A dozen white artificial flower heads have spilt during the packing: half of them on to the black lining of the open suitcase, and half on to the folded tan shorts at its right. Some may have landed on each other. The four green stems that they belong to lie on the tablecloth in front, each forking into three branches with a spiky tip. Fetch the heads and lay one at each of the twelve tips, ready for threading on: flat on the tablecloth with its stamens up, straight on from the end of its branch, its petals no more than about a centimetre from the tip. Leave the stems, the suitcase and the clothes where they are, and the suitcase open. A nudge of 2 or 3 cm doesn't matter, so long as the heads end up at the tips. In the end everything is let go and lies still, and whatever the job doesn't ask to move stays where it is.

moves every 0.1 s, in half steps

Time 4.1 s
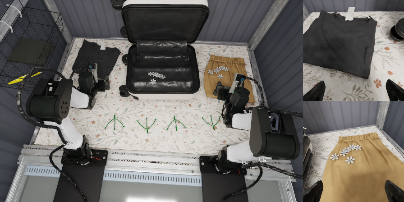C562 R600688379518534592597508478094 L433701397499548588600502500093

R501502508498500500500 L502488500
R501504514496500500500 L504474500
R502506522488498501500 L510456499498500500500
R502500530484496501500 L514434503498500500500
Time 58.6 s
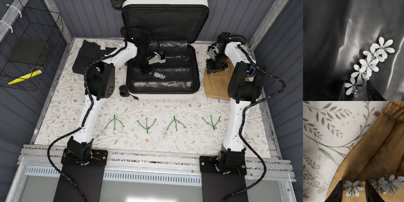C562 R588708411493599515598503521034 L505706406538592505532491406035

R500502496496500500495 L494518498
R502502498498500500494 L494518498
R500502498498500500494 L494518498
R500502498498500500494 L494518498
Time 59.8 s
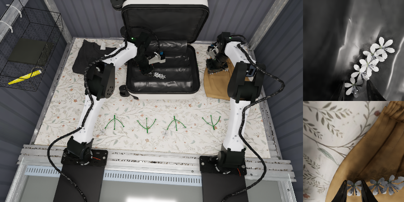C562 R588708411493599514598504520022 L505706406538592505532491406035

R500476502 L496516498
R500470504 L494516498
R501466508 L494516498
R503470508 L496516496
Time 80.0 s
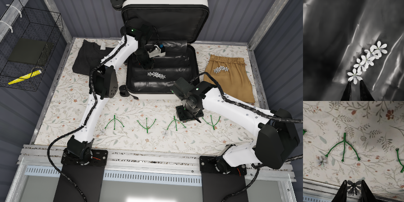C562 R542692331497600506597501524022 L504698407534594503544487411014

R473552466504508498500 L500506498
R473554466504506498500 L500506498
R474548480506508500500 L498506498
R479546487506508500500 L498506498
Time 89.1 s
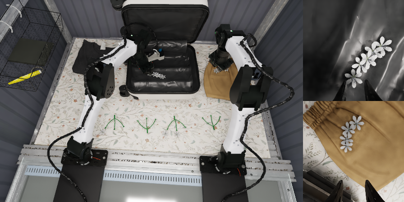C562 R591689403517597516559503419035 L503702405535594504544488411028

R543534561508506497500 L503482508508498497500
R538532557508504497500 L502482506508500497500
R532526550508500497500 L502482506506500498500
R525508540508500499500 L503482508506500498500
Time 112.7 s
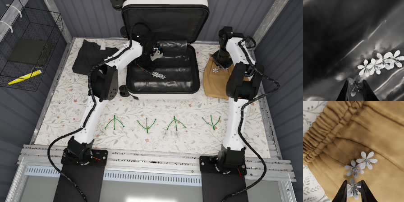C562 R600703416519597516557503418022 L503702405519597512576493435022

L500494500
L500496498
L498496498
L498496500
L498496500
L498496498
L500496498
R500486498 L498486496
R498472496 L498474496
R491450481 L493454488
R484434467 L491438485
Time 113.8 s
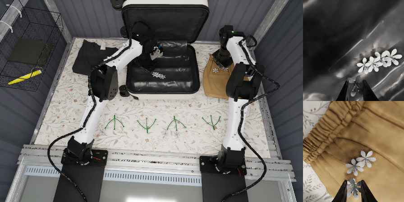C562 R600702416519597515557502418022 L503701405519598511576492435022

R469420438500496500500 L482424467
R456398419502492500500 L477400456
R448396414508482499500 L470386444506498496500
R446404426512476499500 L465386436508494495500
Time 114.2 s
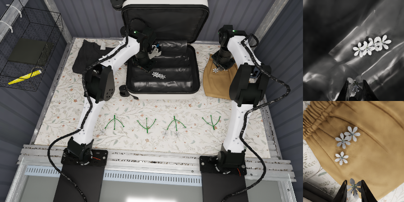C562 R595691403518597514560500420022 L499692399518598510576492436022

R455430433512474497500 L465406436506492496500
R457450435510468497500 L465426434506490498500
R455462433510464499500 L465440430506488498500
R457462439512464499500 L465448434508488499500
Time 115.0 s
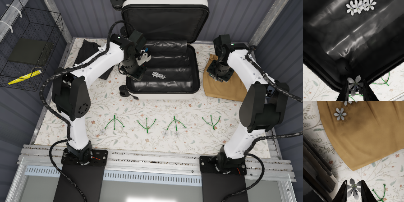C562 R583682381515596523583500444022 L488678376517598513582493444022

R452480447512458503500 L461470435514480499500
R456484449510460505500 L459480435512480499500
R454484449510460505500 L459482433512480499500
R452490447510458505500 L459488435514478499500
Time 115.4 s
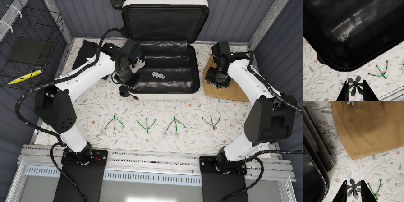C562 R578681373511596527591501460022 L483676365516597517586495450022

R454494449510460503500 L459494439512480499500
R454496447510460503500 L459502437512478499500
R454498447510458505500 L457506437512478499500
R456500449510460505500 L460512441510478501500
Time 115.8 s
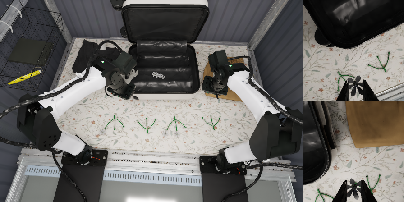C562 R573681363506595531597501477022 L477677353514597520590496457022

R454504449510460505500 L460518441510478501500
R452508447510458505500 L458524443512478499500
R454510449508460505500 L458530445510478501500
R454514447508460505500 L458534447512478501500
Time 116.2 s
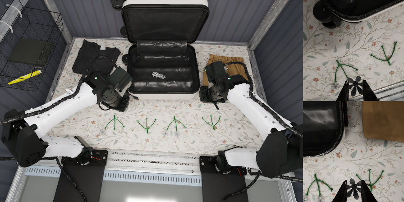C562 R567683355501594534600501496022 L472682342511597523593498464022

R454518447508460505500 L462540451512478499500
R456520449508462505500 L462544453510478501500
R454526445508460505500 L465548456510478499500
R452532443510458505500 L467552462512480499500
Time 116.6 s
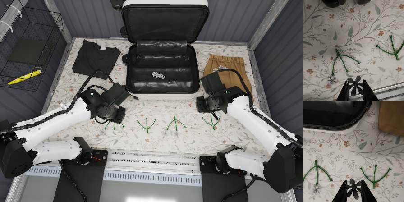C562 R562687346495594535599499515022 L467689332509596526595499470022

R454534447508462505500 L470550468510482499500
R454540449509464507500 L472548474510482501500
R454546451509466507500 L476548480512482499500
R459544455507470508500 L479546483510484499500
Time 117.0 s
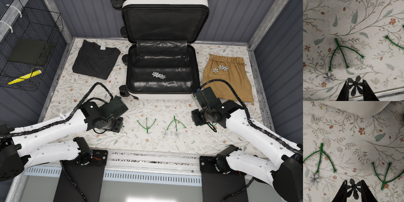C562 R557695336490593535595498533022 L464697326507596528597500475022

R463542463507474508500 L477544486510486499500
R466538474509480509500 L481538491510488499500
R468538476509482507500 L483538493510490499500
R477524484507488508500 L486526497508490499500
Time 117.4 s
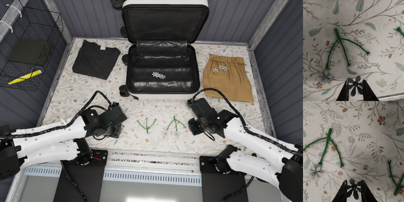C562 R553702330486593533590498543022 L462703323506596529598501478022

R479518491507494508500 L486522501508492499500
R484516495507498510500 L488520503508494499500
R485522491507498508500 L486522499506496502500
R487520491505500508500 L486520499506496502500
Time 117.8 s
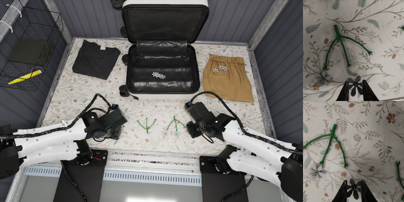C562 R552705328484593534589498546022 L462705322506595530598500480022

R488514495505500508500 L486518501506496502500
R488514495505500508500 L486518501506496502500
R490516495504502506500 L484520499506496504500
R489520491 L486520499506498504500
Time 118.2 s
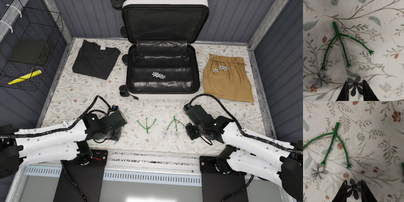C562 R551707327484592535589498546022 L461707321506595530598500480022

R492516495 L484516501506498504500
R494510496502502506500 L484512503506496504500
R496506500502502506500 L486510503506496504500
R496504498 L484508503506496504500
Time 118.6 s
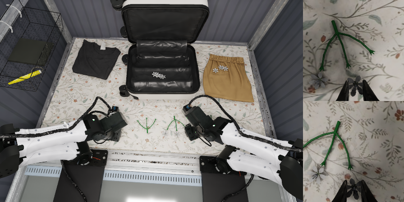C562 R550708327483592536589498546022 L462708321507595531598499480022

R498506498 L484508503504498504500
R498506496 L482510503504498504500
R498506496 L484510503504498504500
R498506496 L484510503504498504500
R498506496 L484508503504498504500
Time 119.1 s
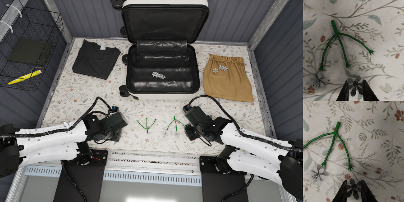C562 R550708327483592536589498546022 L462708321507595531598499480022

R498506496 L484508501504498504500
R498504498 L484508501504498504500
R496498500 L484508501504498504500
R496496500 L482508503504498504500
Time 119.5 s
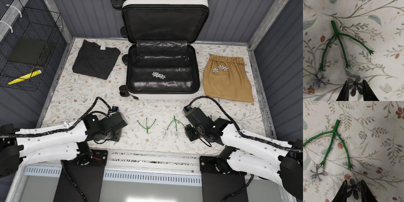C562 R550709327483592536589499545022 L462708321507595531598499480022

R496498500 L482508503504498504500
L486506503
L488504503
L488504503
L488504503
L488504503
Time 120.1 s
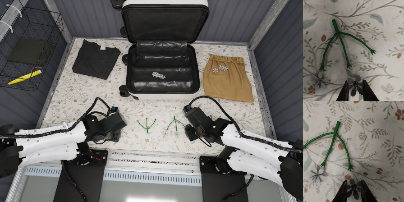C562 R550708327482591537589499545022 L461709321507595531598499480022

L488504503
L490504503
L492504503
L496502502
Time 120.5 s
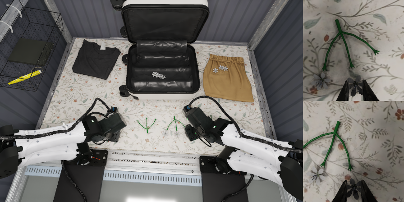C562 R550708327482591537589499545022 L460709321506594532598501481022

hold
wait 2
R494502504 L502504506
R489504511502500504500 L507508510502500498500
R489510509 L507512510
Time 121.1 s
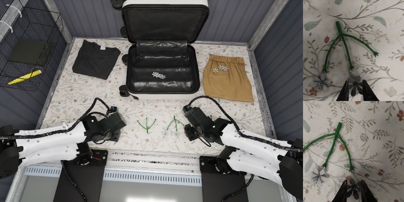C562 R549709328481591537589500545022 L460709322506594533598500482022

R492514507 L504516506
R496516502500500500500 L502514502
R498514502 L502512502500502500500
R500512502498500498500 L502510500
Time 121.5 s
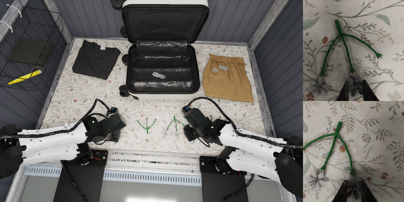C562 R549711328481591537589500546022 L460712322506594533598500482022

R502510500 L502510500
R502508500498500498514 L500508500500502502514
R502506500500500498513 L502504500500502500513
R502504502500500498508 L502502500500502500508
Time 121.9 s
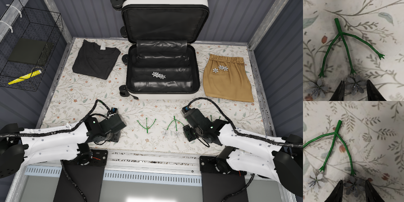C562 R549712328481591537589500546034 L460713322506594533598500482034

R502504502 L502500500
R502504502
R502504500
R504494500 L502490500
R504484500 L502476500
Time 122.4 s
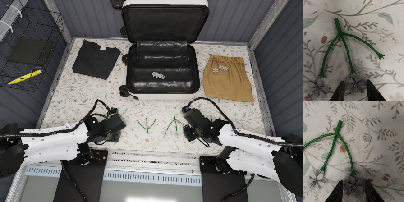C562 R549712327481591537589500546034 L460713322505594533598501482034

R509462507 L506450506500504502500
R509444517 L513424515500508502500
R512420533500504498500 L529396536502520502500
R521410541498508496500 L531388546502530506500
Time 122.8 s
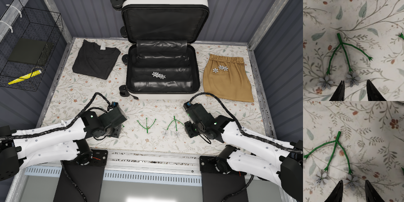C562 R549703331481590538590501543034 L462701326507593535598501479034

R534406548496512494500 L538394553501544510500
R542404551496512494500 L546404557499554512500
R546418551493512492500 L544426553497556512500
R546434549491512493500 L546438549499556508500
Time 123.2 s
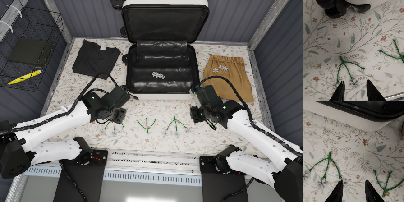C562 R555688342485590542594501533034 L468688337508593535592507460034

R539448543491510493500 L543448539498552504500
R540454547492510495500 L545452541500550504500
R538454555494512496500 L549454545500548502500
R538456557496512496500 L549456545502546500500
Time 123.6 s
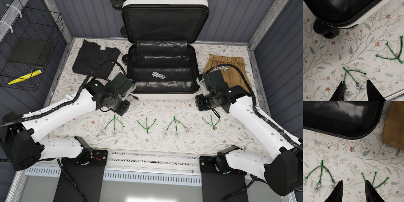C562 R561681351490591540597500524034 L473682345511594533581511442034

R539462561498512498500 L550456547502544500500
R541466565498514498500 L552458548502546500500
R541470567498514498500 L550462549502544500500
R541476571498516498500 L552466550504544498500
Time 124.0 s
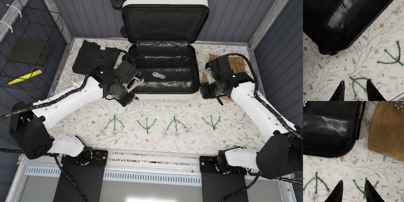C562 R567677361495591540599500514034 L478678353513594532568515428034

R543480573498516498500 L552468550504544498500
R543482571498516498500 L552468548504544498500
R546488575500516498500 L554470552504544498500
R546492577500516498500 L554472554504544498500
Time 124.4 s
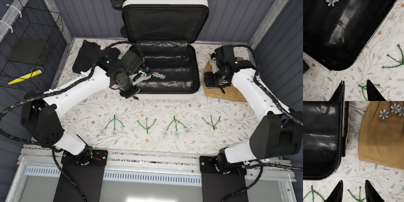C562 R573676373499592539600500505034 L484676362516594530553517417034

R546496575500516498500 L554476552502542498500
R546500579500516500500 L554480554502544498500
R548504581502518500500 L556484556502546498500
R546506579504518500500 L554486554504544498500
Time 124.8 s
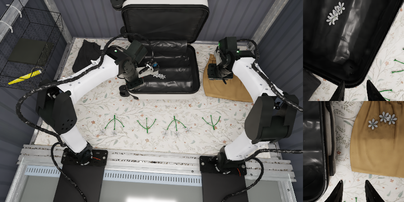C562 R580678384502593538600500496034 L490675371519594527536519409034

R546512579504518498500 L558492558504544496500
R548516581504516498500 L560498560502544496500
R548516581504516498500 L560500560502542496500
R548522575504516498500 L559510560502542496500
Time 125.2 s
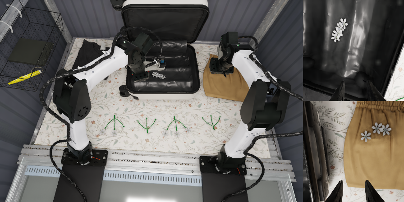C562 R585683395504593537599500489034 L497678382521595525518521404034

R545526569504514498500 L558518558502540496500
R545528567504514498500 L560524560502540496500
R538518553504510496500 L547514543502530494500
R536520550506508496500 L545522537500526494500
